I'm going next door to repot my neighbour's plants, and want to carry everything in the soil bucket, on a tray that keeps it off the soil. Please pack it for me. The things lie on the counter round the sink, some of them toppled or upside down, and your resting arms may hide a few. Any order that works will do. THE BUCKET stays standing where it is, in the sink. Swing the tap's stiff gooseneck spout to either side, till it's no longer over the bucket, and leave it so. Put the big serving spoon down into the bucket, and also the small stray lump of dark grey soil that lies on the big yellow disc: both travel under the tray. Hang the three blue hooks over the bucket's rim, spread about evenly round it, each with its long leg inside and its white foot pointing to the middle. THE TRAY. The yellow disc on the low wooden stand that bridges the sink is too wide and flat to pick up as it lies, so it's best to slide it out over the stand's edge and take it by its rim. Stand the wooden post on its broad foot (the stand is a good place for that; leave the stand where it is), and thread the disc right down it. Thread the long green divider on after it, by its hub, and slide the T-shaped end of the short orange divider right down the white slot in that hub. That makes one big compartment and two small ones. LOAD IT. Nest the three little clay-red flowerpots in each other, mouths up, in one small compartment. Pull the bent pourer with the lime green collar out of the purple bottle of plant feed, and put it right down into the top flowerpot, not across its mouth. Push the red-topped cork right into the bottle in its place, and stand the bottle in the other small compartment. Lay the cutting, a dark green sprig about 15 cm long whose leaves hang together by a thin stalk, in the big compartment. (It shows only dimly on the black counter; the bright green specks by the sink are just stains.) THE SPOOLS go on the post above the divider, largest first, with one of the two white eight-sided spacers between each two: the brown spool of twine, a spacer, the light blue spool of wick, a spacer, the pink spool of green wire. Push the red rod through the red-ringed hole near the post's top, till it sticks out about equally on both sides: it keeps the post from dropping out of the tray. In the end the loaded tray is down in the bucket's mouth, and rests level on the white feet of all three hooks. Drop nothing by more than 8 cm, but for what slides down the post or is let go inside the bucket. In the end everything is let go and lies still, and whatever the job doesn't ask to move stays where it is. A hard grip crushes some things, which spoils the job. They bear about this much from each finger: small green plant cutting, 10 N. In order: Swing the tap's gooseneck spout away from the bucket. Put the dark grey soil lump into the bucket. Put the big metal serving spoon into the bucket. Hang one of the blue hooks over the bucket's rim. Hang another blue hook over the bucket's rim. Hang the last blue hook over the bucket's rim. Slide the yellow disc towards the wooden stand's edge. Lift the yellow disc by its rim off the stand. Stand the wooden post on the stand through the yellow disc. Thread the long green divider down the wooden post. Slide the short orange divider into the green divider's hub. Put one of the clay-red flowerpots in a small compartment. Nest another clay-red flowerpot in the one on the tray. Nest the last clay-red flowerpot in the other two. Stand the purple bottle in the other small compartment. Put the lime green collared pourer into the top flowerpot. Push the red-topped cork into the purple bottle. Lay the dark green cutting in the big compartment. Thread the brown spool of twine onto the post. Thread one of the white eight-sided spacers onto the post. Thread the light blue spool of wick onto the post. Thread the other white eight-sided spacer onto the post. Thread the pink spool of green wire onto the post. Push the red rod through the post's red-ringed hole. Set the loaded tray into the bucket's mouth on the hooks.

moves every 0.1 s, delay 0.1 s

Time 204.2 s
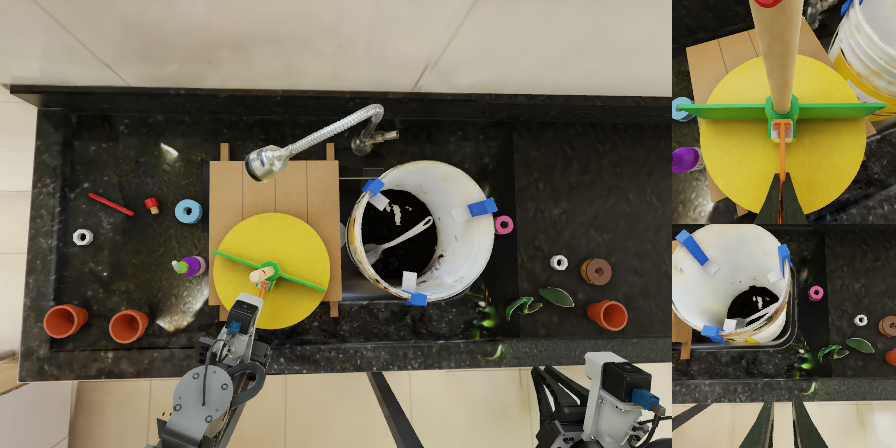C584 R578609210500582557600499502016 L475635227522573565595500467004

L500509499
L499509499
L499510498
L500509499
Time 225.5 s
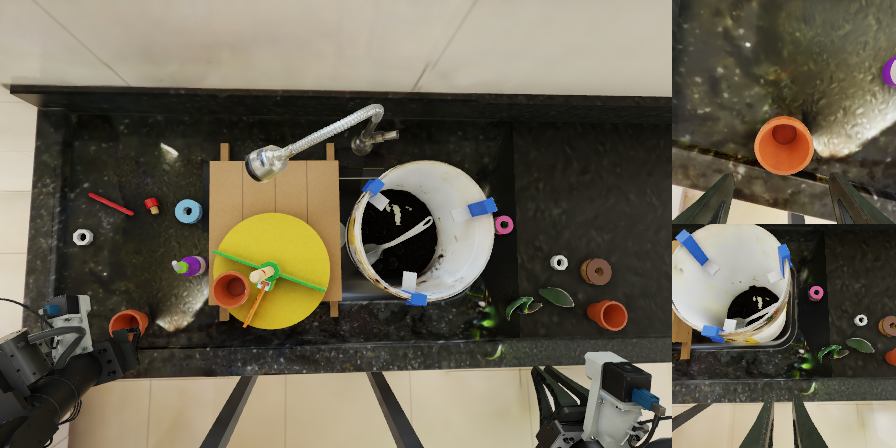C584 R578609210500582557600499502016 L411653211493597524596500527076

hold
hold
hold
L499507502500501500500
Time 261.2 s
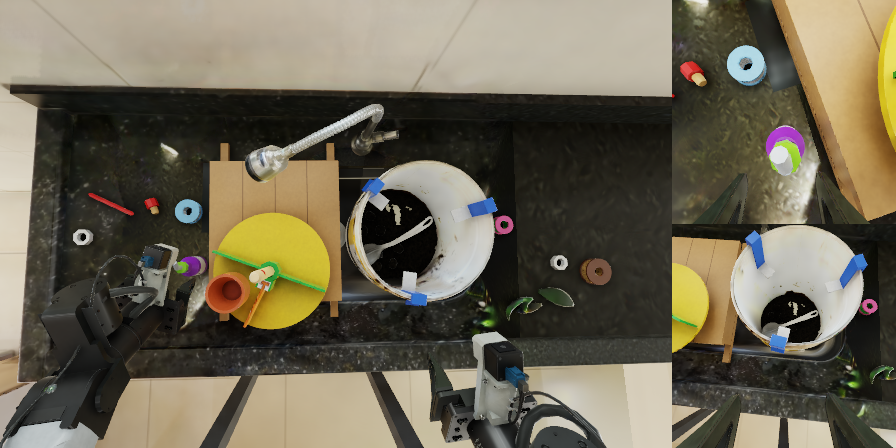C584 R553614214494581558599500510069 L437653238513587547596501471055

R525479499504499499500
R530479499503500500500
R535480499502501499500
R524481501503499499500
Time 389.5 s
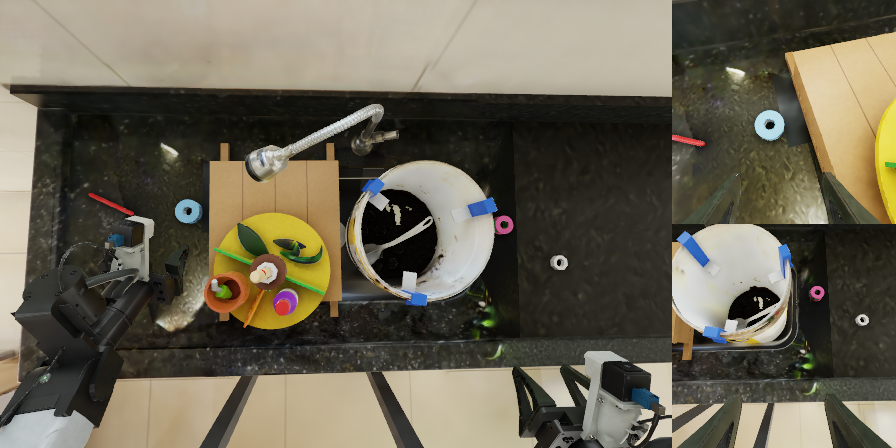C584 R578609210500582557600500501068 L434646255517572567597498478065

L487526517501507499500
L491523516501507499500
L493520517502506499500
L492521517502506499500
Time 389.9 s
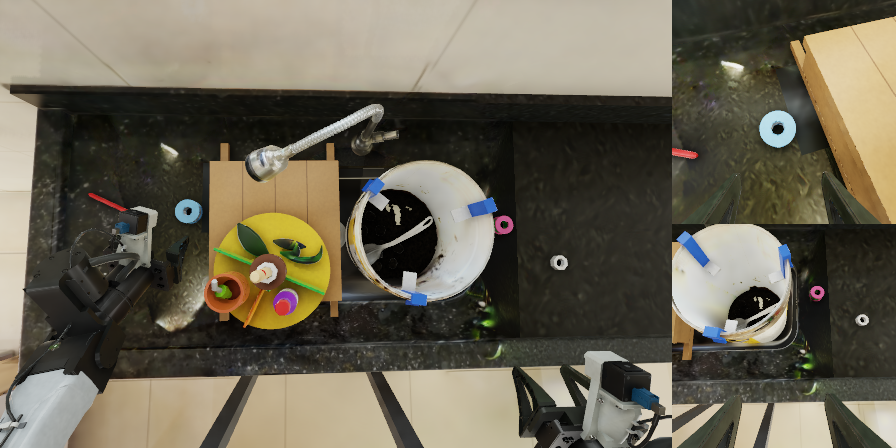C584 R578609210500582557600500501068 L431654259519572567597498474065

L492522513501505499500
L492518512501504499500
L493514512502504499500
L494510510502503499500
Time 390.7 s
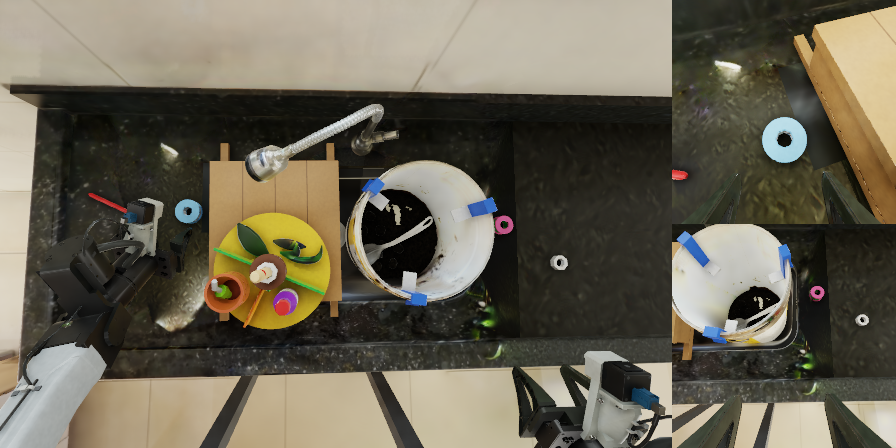C584 R578609210500582557600500501068 L430659262521572566596499472065

L503510507
L503510506
L502510505
L501510505
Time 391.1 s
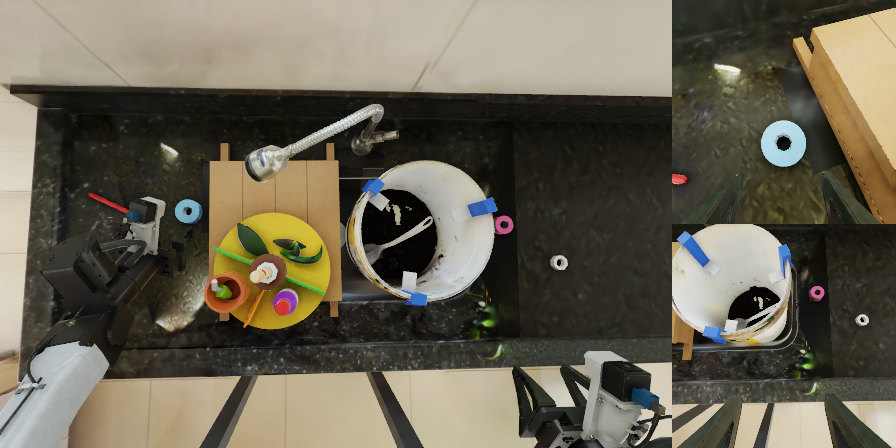C584 R578609210500582557600500501068 L431659263520572567596500472065

L501510505
L501510505
L501508504
L501502504
L501498503
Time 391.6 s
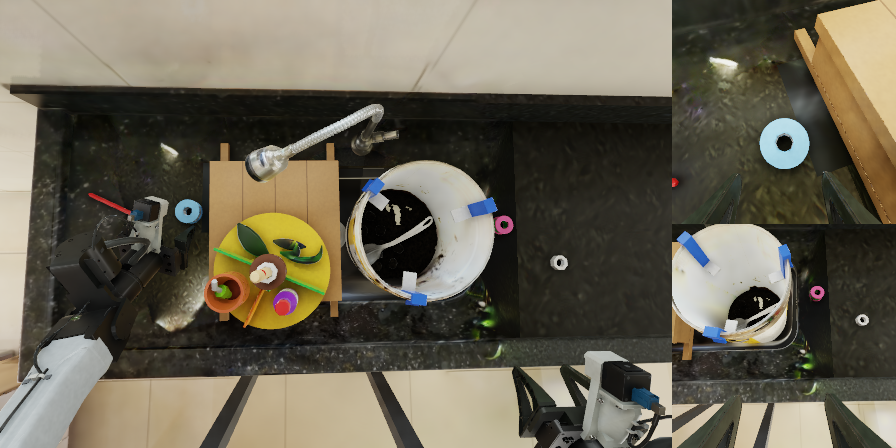C584 R578609210500582557600500501068 L431662264520572566596499472065

L502498502
hold
hold
hold
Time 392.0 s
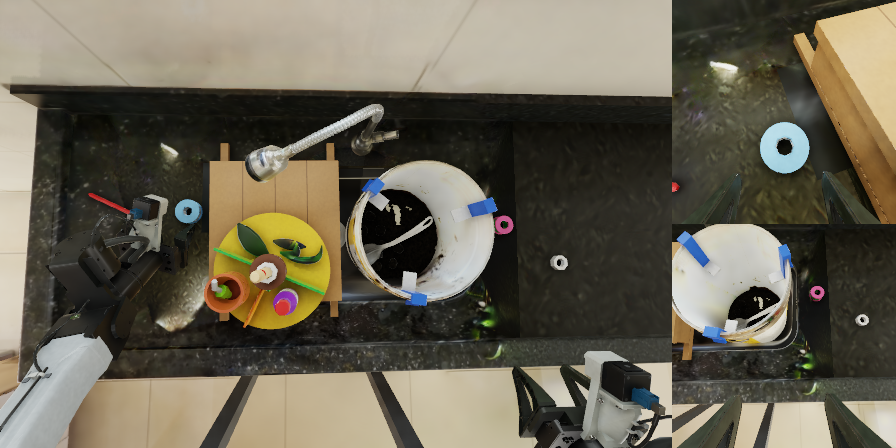C584 R578609210500582557600500501068 L431662264521572566596499471065

hold
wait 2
L502506506
L503511510
L504512509
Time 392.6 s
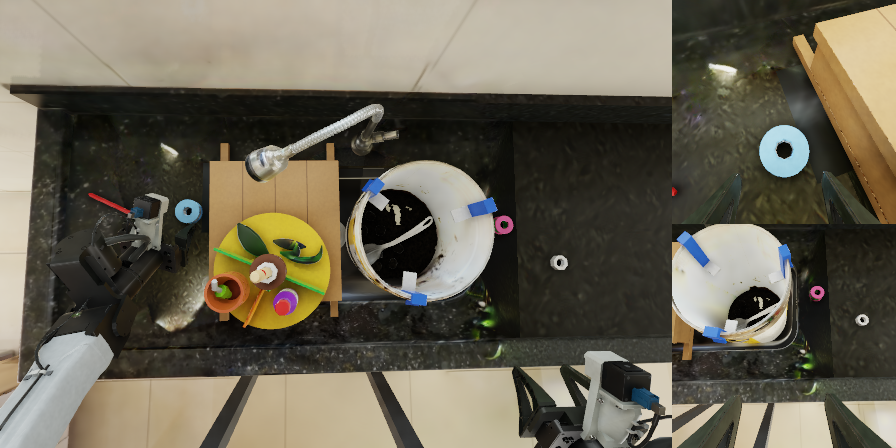C584 R578609210500582557600500501068 L432663266522571567595499470065

L503512507
L501509507
L500507507
L500508506
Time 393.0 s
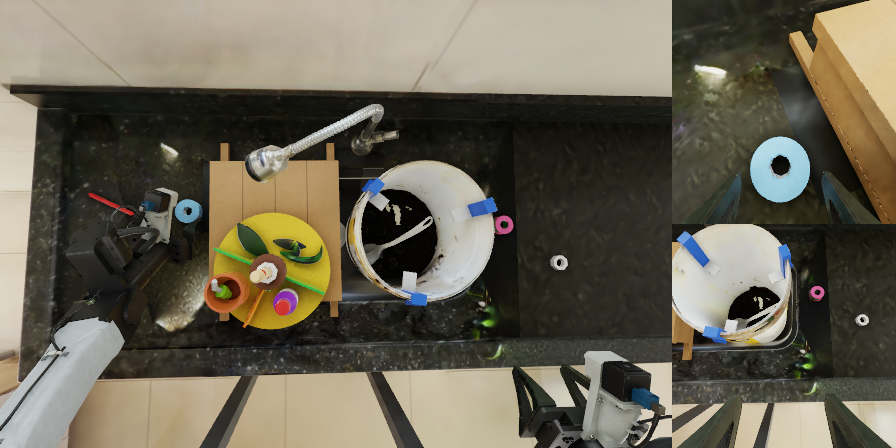C584 R578609210500582557600500501068 L433667269523571566595499469065

L500507505
L500507505498497501500
L499507505498497501500
L498506504499497501500
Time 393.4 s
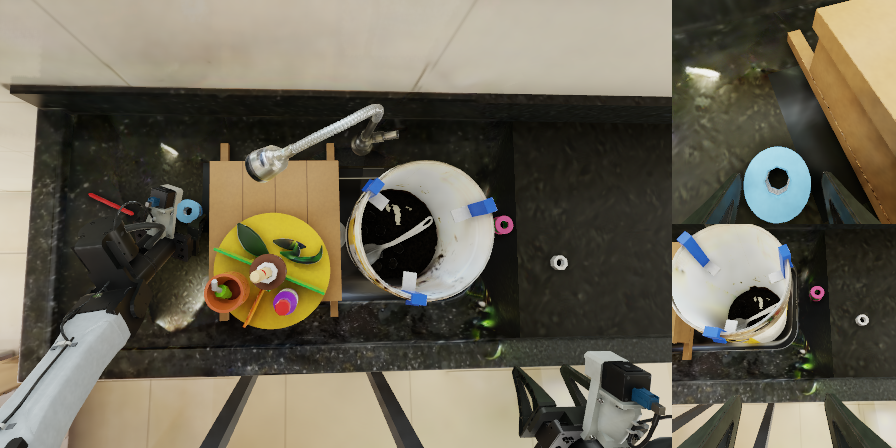C584 R578609210500582557600500501068 L435668271523571567595499468065

L497506500498497501500
L496505499498497500500
L496502499499497500500
L496502499
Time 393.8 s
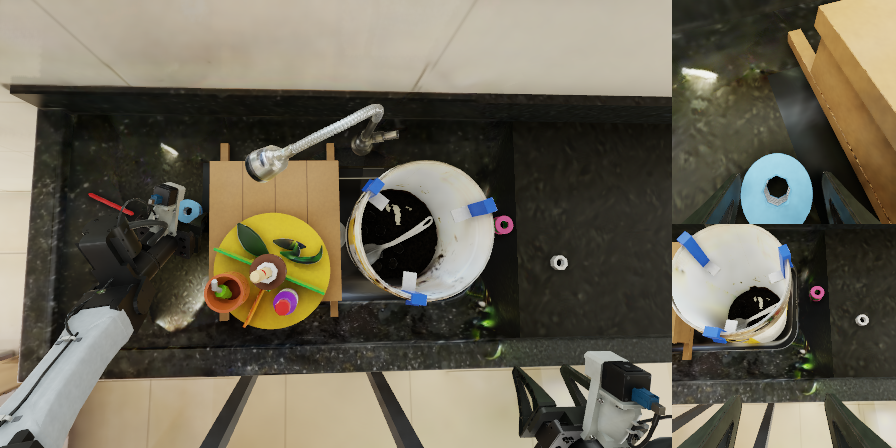C584 R578609210500582557600500501068 L435669271523571566595499469065

L497502499498497501500
L497502499
L498502499
hold
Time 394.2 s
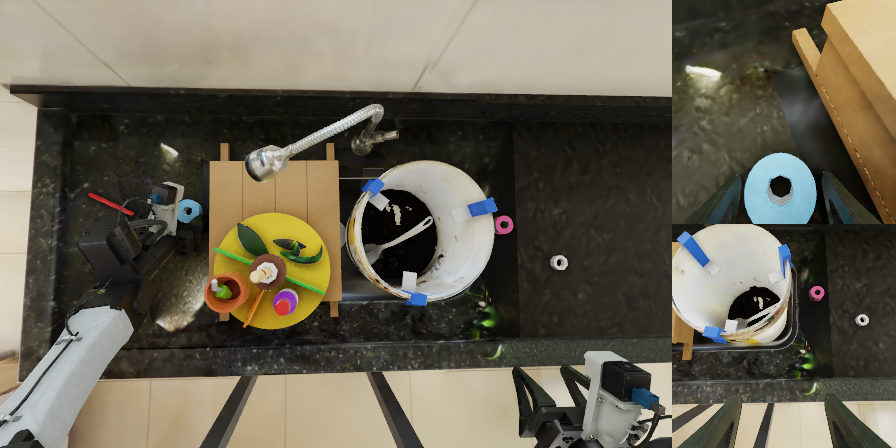C584 R578609210500582557600500501068 L434669271521572566596499471065

hold
hold
L500500500500501500460
L500500500500501500460
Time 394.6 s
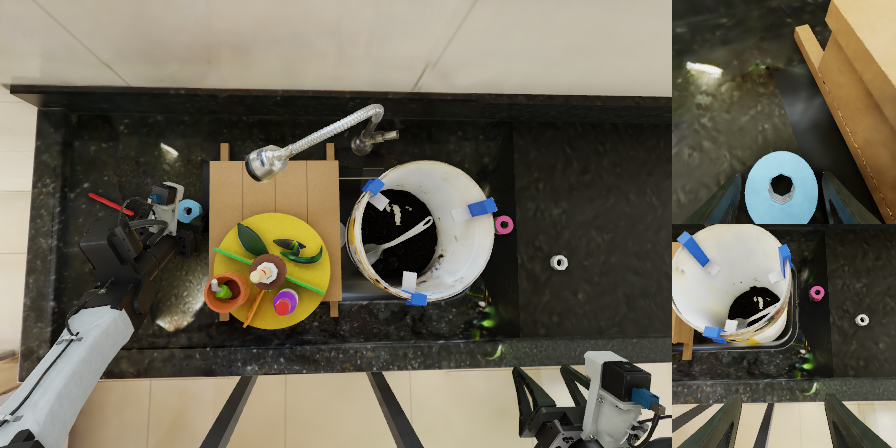C584 R578609210500582557600500501068 L434670271520572566596499471048

L500500500500501500460
L500500500501501500460
L500500500501501499460
hold
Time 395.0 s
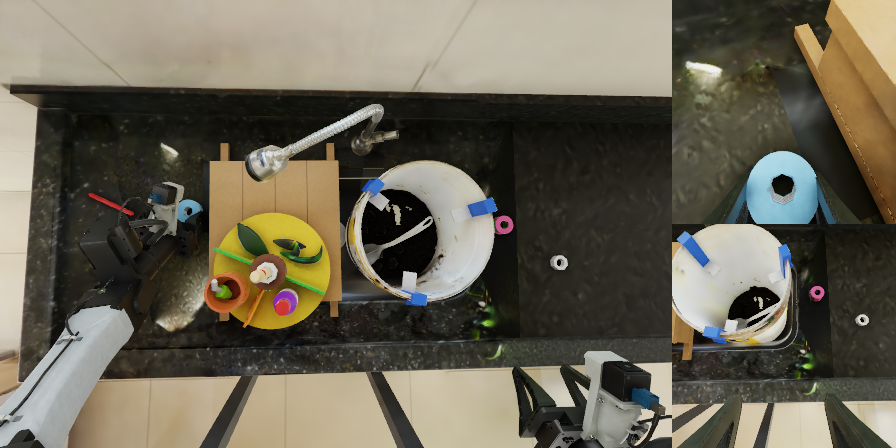C584 R578609210500582557600500501068 L434670271520573566596499471048

hold
hold
hold
hold
hold
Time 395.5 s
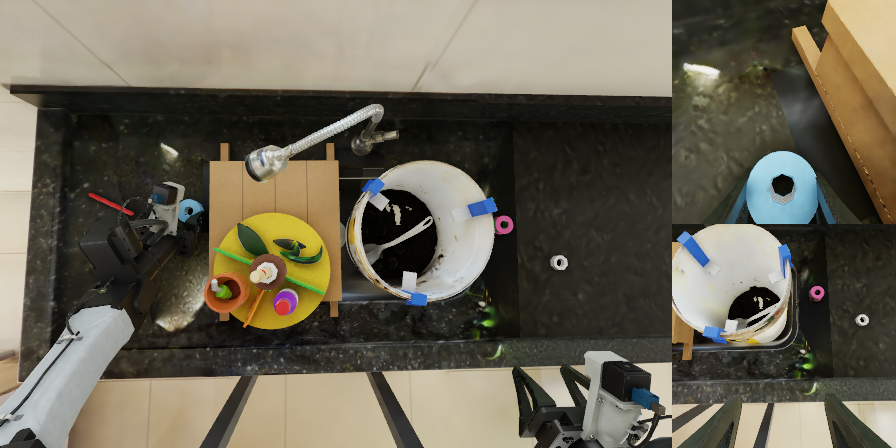C584 R578609210500582557600500501068 L434670271522572566595498470048

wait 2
L498477501502499501490
L497454504504499501490
L492432503504499501490
L486413505506500502490
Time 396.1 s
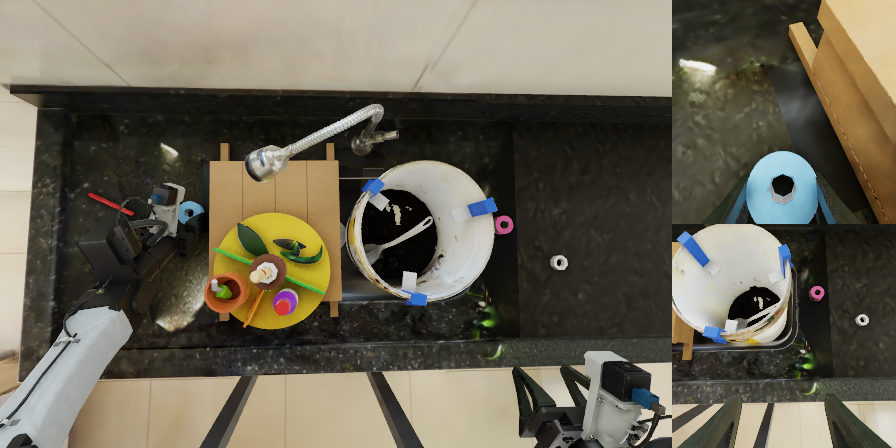C584 R578609210500582557600500501068 L435667269523575562595496470048

L486423511509500502490
L488420511510501503490
L494422504506503502490
L506413503506505502490
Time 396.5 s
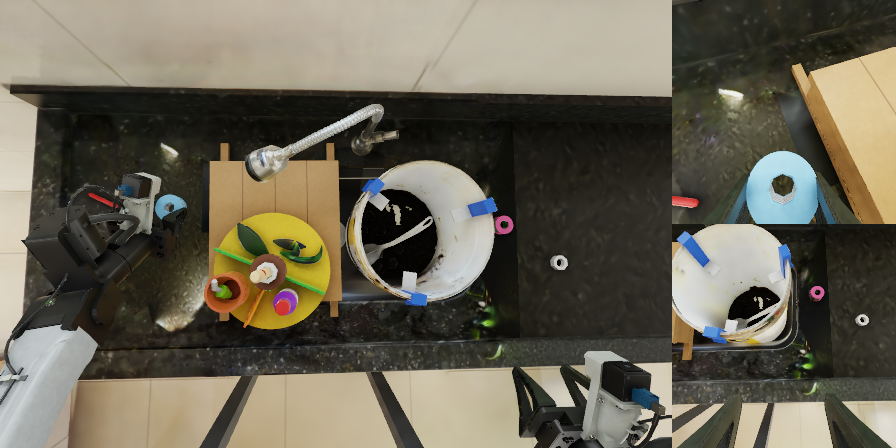C584 R578609210500582557600500501068 L433649269523575562595496469048

L504422508510504503490
L512418508511506503490
L518425496506504502490
L524421490505503503490
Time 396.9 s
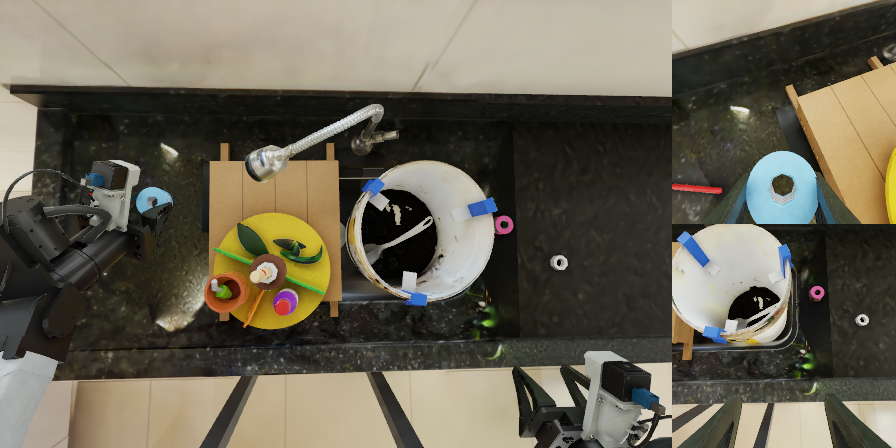C584 R578609210500582557600500501068 L434632269525574562594497466048

L520431494508502503490
L521443490508501503490
L523460481503501502490
L530469473500501501490
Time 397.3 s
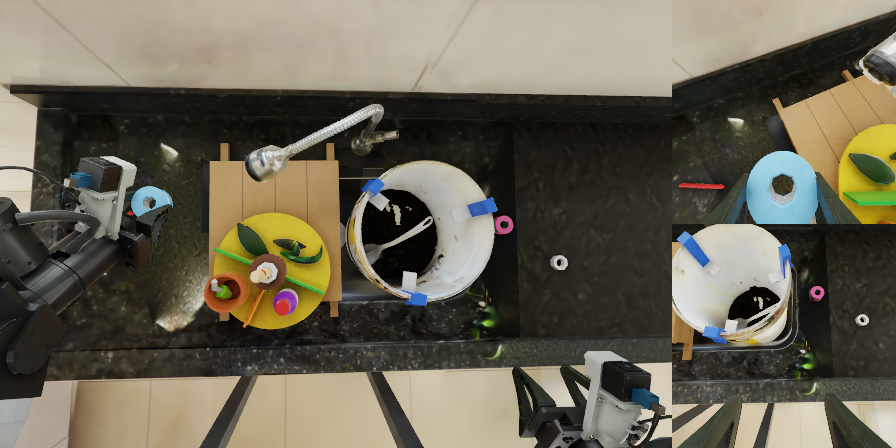C584 R578609210500582557600500501068 L442617267527572563592499462048

L534470472500501501490
L534470472
L533470473501499501490
L521477479
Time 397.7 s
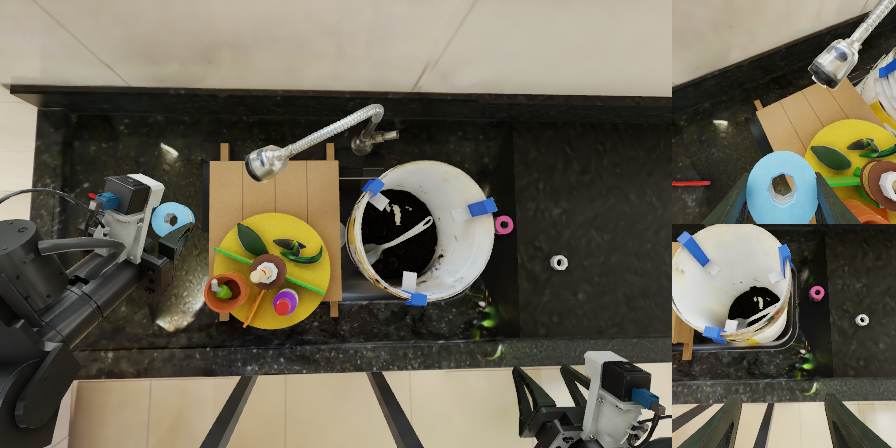C584 R578609210500582557600500501068 L454610260530573562590500457048

L526467478502499500490
L534458474503499500490
L540454473504500500490
L537451475506500500490
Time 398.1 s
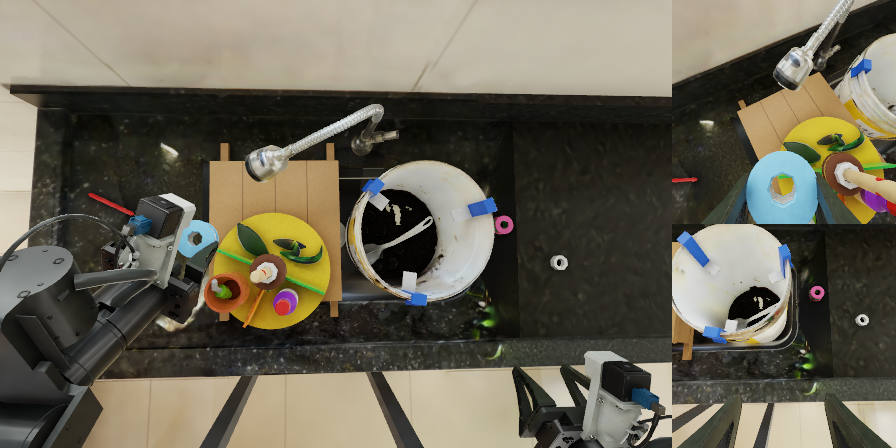C584 R578609210500582557600500501068 L466604252532574559588499453048

L527455479506498500490
L519462483505497500490
L515473485504497500490
L512481487503498500490
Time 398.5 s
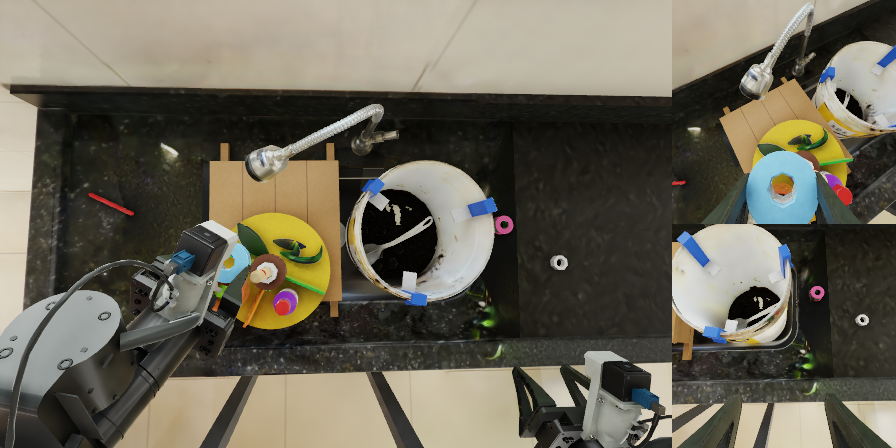C584 R578609210500582557600500501068 L475598247534573559587499451048

L510486487502499500490
L508489486
L507491486501499500490
L505493486
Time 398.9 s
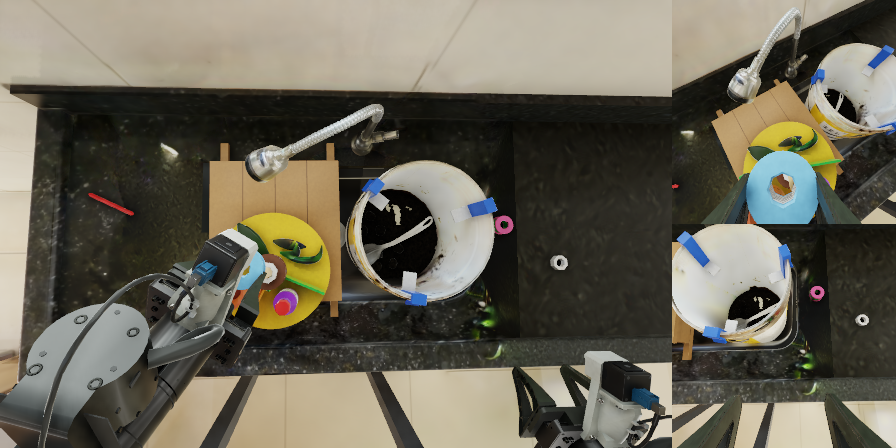C584 R578609210500582557600500501068 L479597245535573559586499449048

L504495486499499500490
L503496487
L502496491501498500490
L501496495503498500490
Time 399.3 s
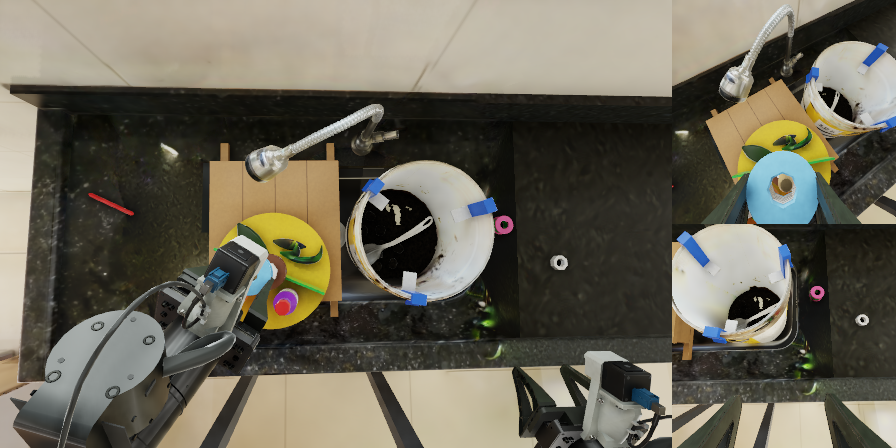C584 R578609210500582557600500501068 L481598244536573558586498448048

L499496495503497500490
L498494494502497500490
L498493493502498501490
L498492493502498500490
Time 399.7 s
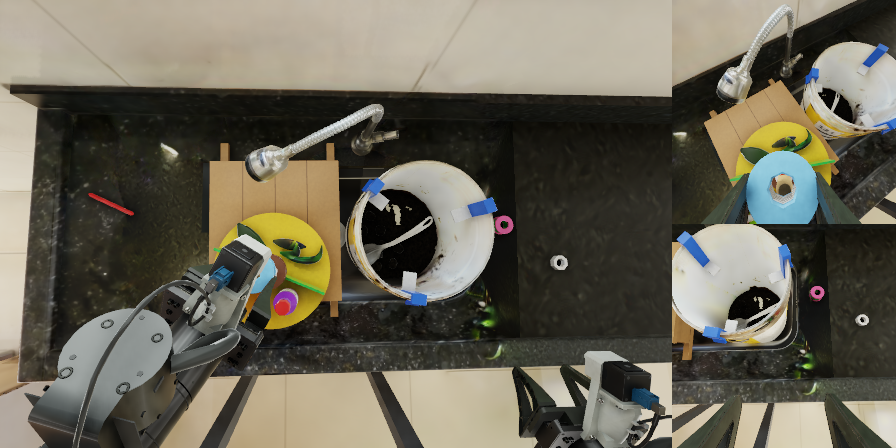C584 R578609210500582557600500501068 L481599245536573558586498449048

L498492493
L498492493
L499492494
L499494496
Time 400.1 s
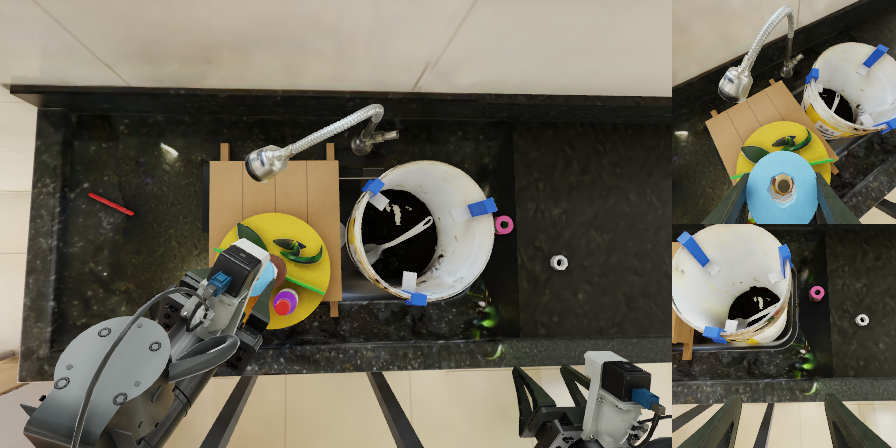C584 R578609210500582557600500501068 L481597243536572560586499449048

L499498498
hold
hold
hold
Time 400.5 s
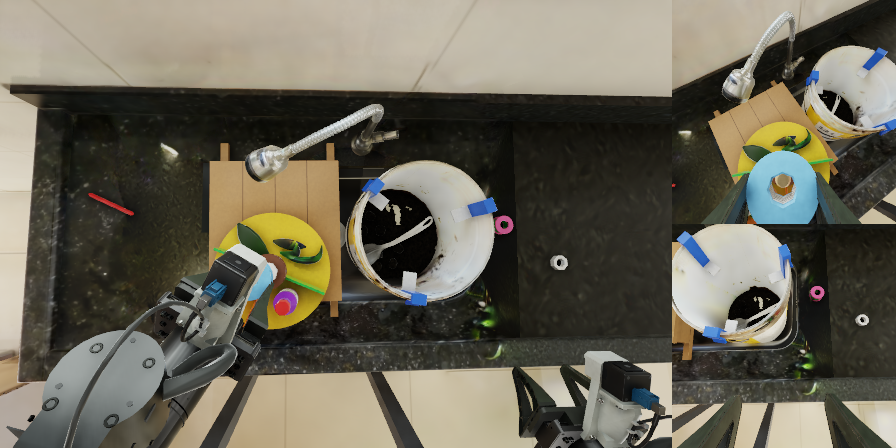C584 R578609210500582557600500501068 L481596243535571561587499450048

hold
L500504499
L500507499
L500509499
L500508499
L500507499
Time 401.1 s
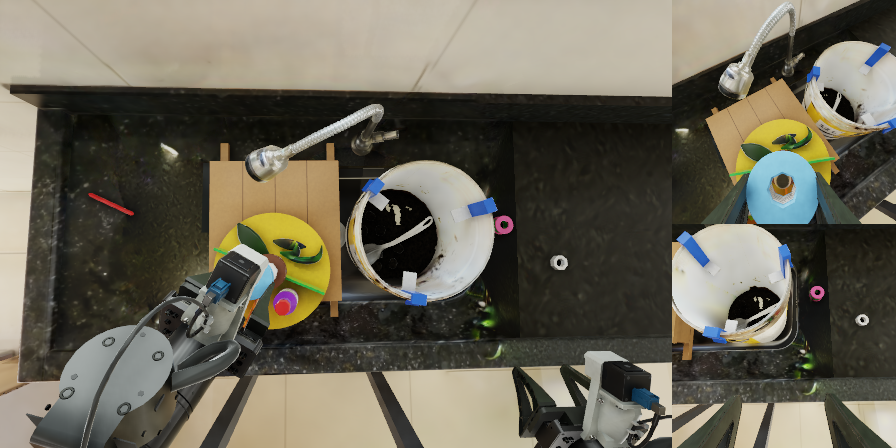C584 R578609210500582557600500501068 L481600243535572560587499450048

L500506499
L500506500
L500506500
L500504500
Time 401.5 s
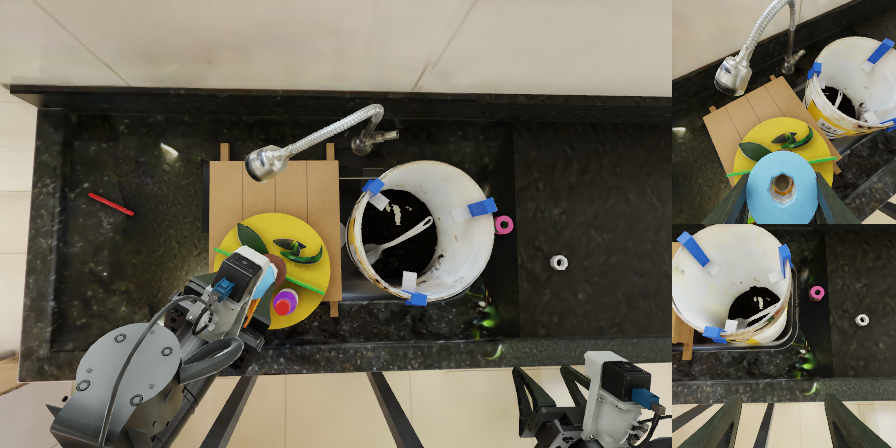C584 R578609210500582557600500501068 L481603243535572560587499450048

L500504500
L499505500
L499504500
hold
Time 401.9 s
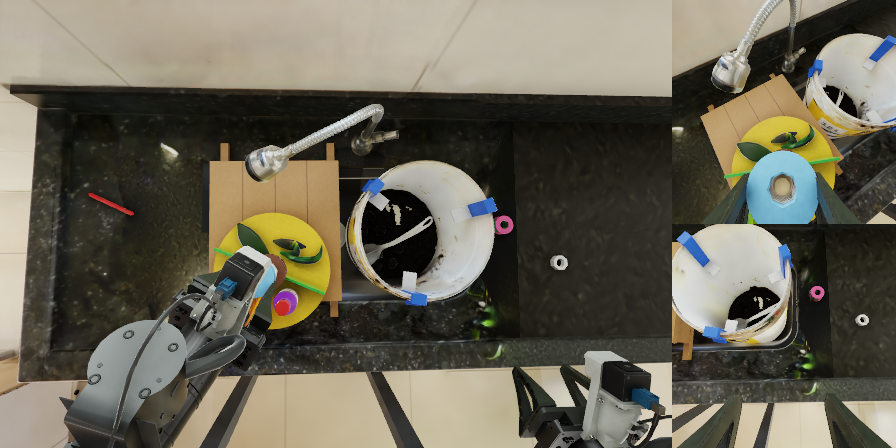C584 R578609210500582557600500501068 L481605243535572560587499450048

hold
hold
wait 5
L499499500500499500514
L499499500500499500512
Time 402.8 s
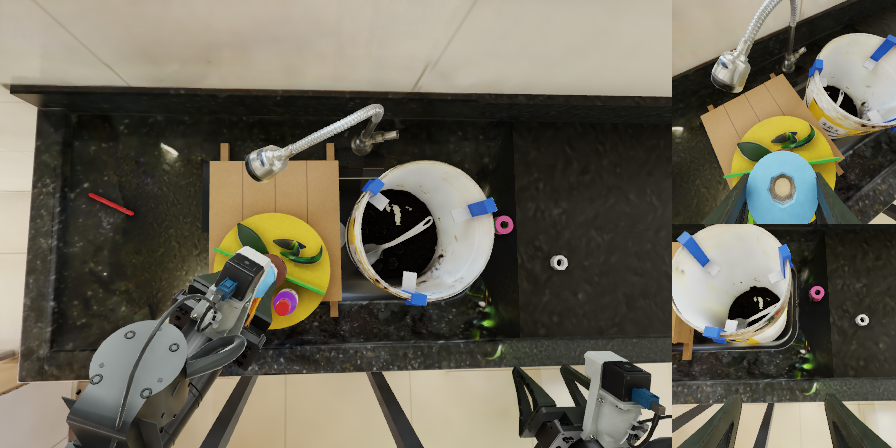C584 R578609210500582557600500501068 L481605242535572560587499450049

L499499500500499500510
hold
L500502501
L500502501
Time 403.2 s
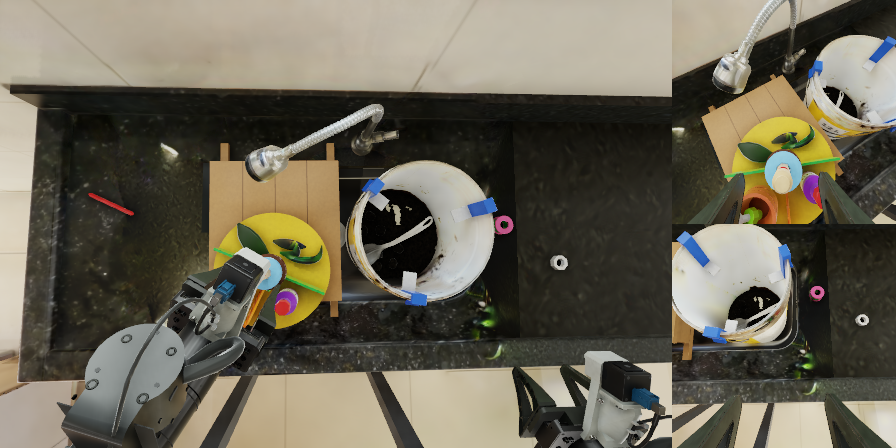C584 R578609210500582557600500501068 L481604242535571561587500450060

L500502501
hold
hold
hold
L500502501
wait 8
R510509506501504500480 L496496496
R520519513502508500480 L491491491499500501500
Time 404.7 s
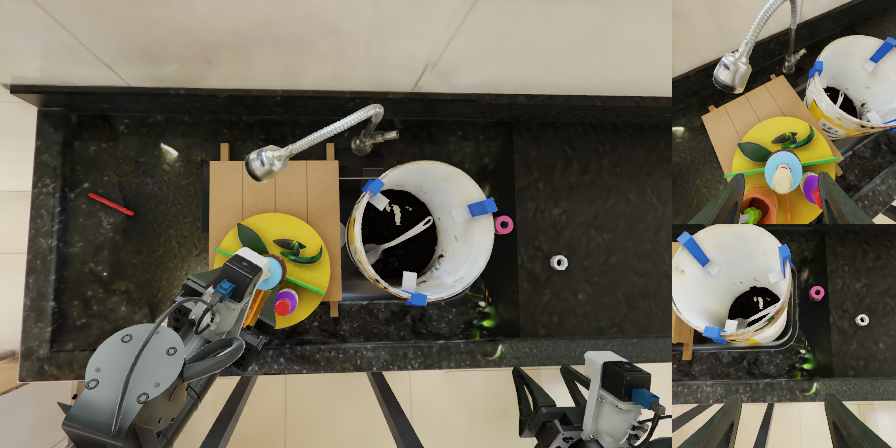C584 R578608211500581558600499501058 L480605242535572560587499451060

R527531515501511500490 L487485486
R521533507498510502500 L488479489
R522533506498511501500 L480475487504498500500
R526532508500513500500 L474478482503496501500
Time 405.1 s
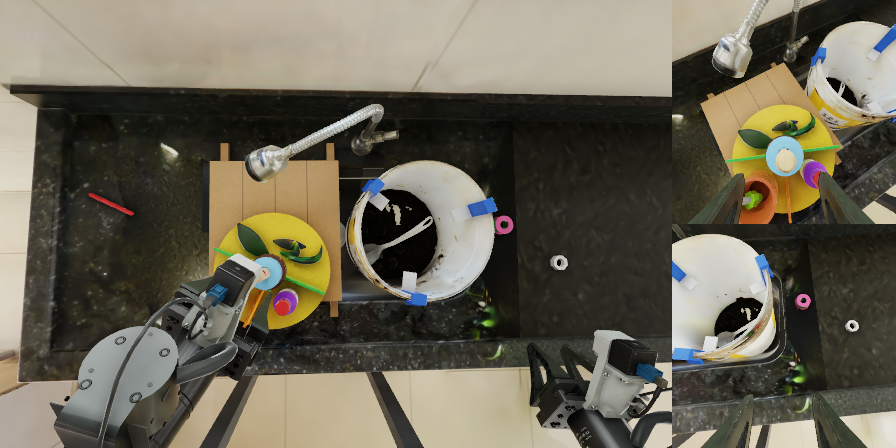C584 R586615217506578562600498492048 L477605238532575557588498453060

R530537509499515500500 L468482478502495502500
R521531502497512501500 L476489482502496502500
R521531502497512501500 L473497481500495502500
R525531506499513501500 L468503478499494502500
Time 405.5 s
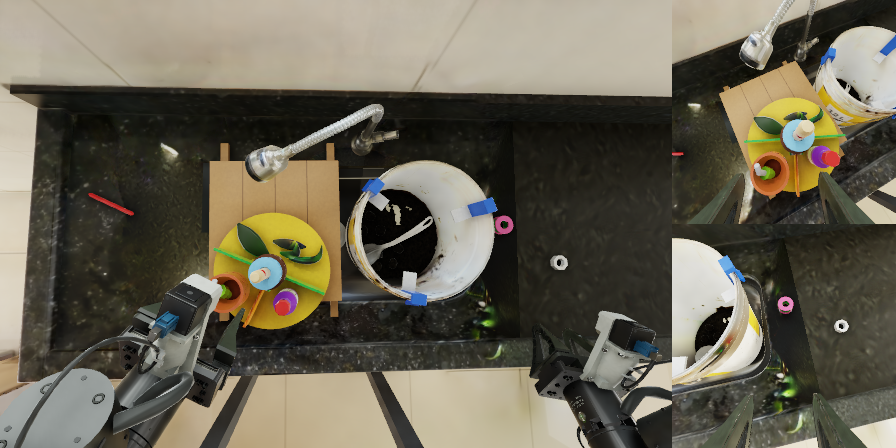C584 R594623221514576563598498481048 L469601234529575560591498458060

R530537508499515501500 L461504475498491502500
R521533501497512502500 L472499481500494502500
R521532500498512501500 L474499481500495501500
R524531504500513500500 L472502478499495500500
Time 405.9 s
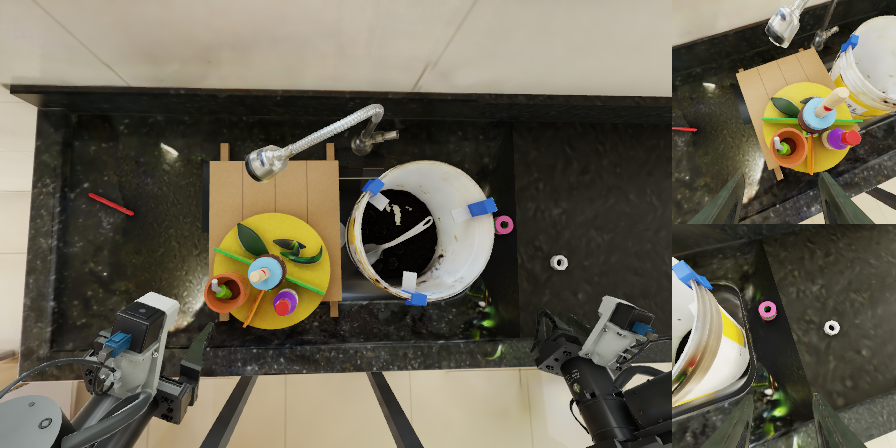C584 R601630226521575563596499471048 L459603229522577560594499467060

R529538506499515501500 L467504474498494499500
R520534499497512502500 L479500480499497499500
R522529502498513501500 L480501480499497499500
R528523509501513499500 L476503479499496500500
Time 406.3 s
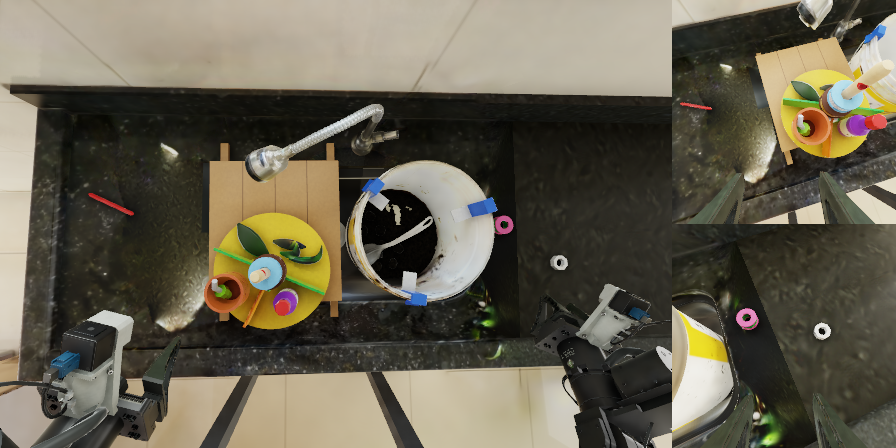C584 R609639229527573562592499460048 L449604223517579559597497476060

R534526514502515499500 L468505475498494500500
R528517510502513499500 L477501480499497500500
R529514512503513498500 L478502481499497500500
R532516514504514498500 L475503479499496500500
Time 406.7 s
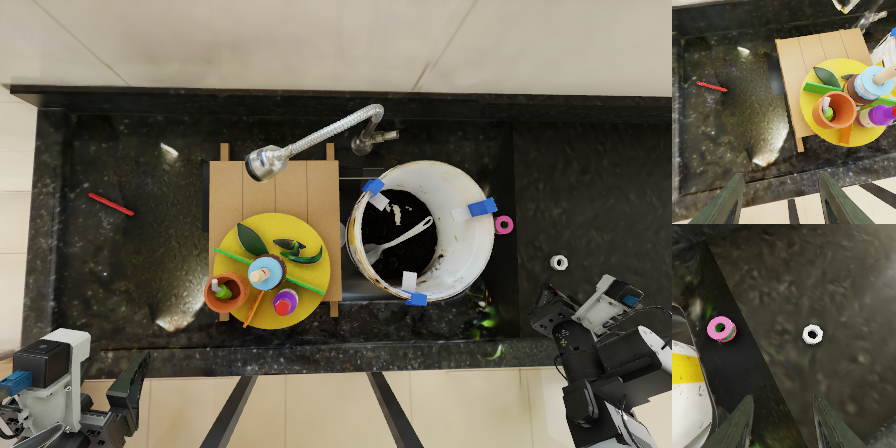C584 R616647233534572560587500451048 L438606218511581558599497486060

R534524514503515499500 L471505476499495501500
R527521507501513499500 L479503481500497501500
R523516507501511499500 L483502484500498501500
R522510508501509498500 L484502485500498501500
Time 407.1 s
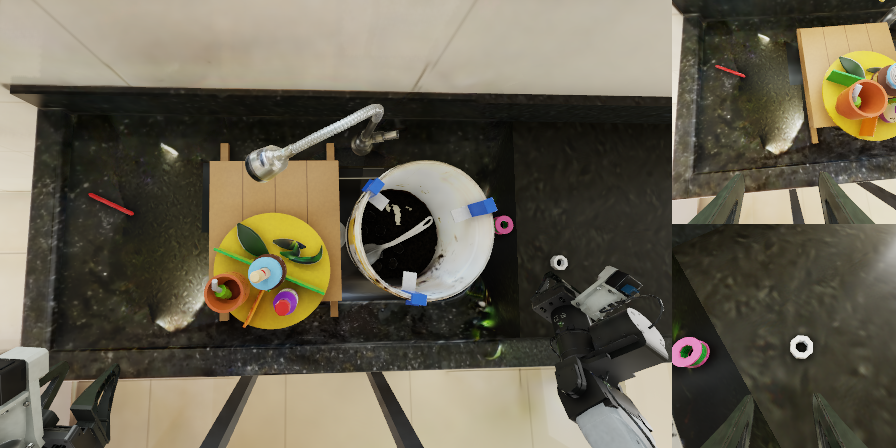C584 R623655237541571557581501442048 L428607213505582557600498495060

R521510508501508498500 L485502485500498501500
R518510506501507499500 L488501487500499501500
R516509505501507499500 L491501489500500501500
R515506504501506499500 L493501490500500500500
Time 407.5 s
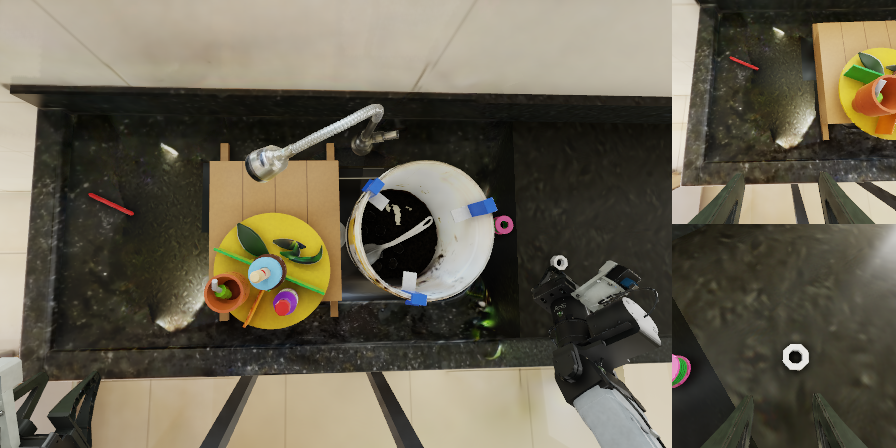C584 R627659239543571556579501438048 L422608211500582557600499501060

R514505504501505498500 L495501490
R513504503501505498500 L496501491500501500500
R512504503501505498500 L498501492
R511505501500504499500 L501500493
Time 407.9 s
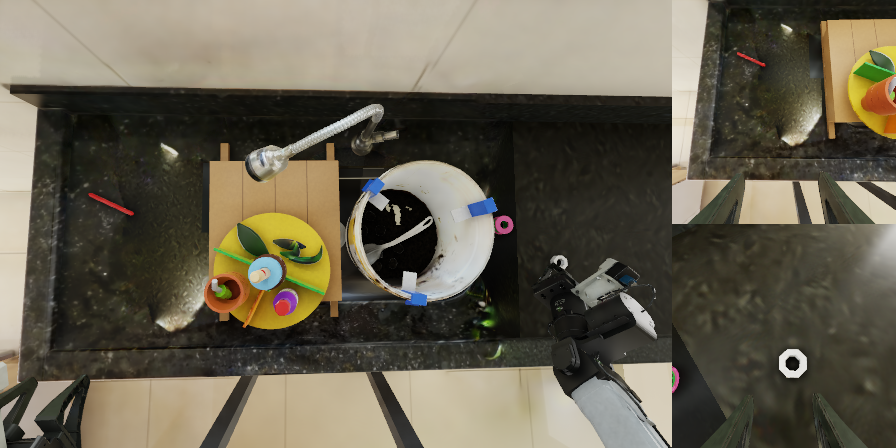C584 R629661240545570555577501436048 L419608209499583556600500503060

R510505500499503499500 L502500494
R509503500500503499500 L504500495
R508502500500503499500 L504500495
R507501500 L504500495
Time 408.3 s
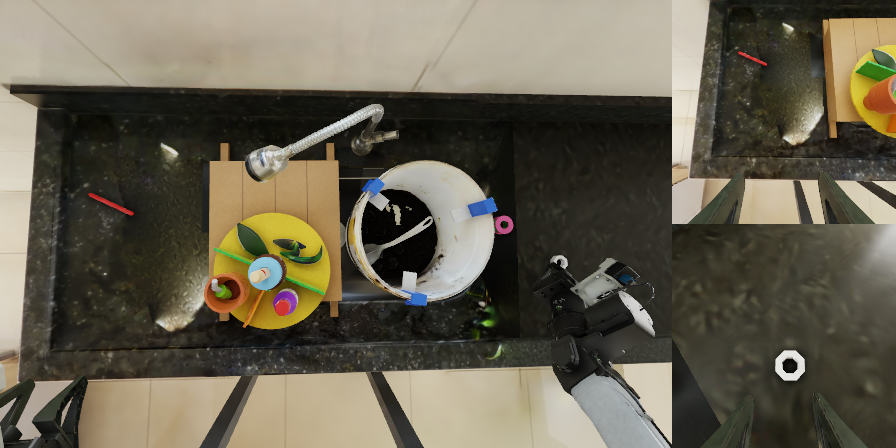C584 R629662240545571555577501436048 L419608209498583556600500503060

R507501501500503498500 L504500495
R507501501500503498500 L503499496
R507501501 L502499498
R505500500
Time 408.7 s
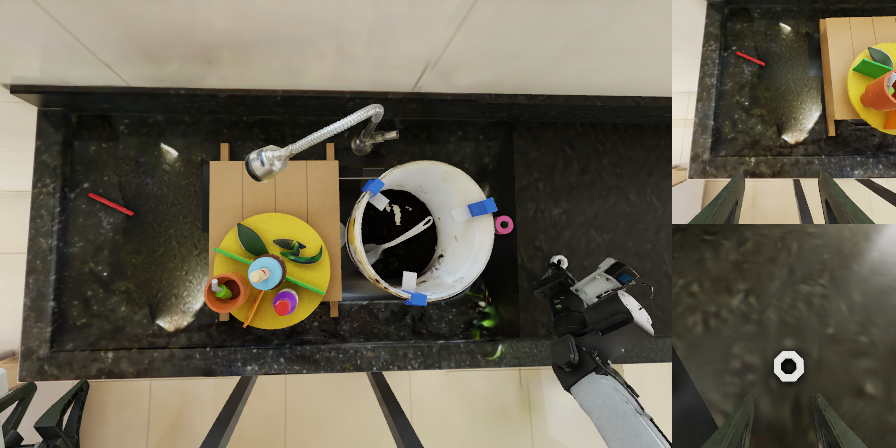C584 R630663240546571554576500435048 L420608208500583556600500501060

R504499500
R503499500
hold
hold
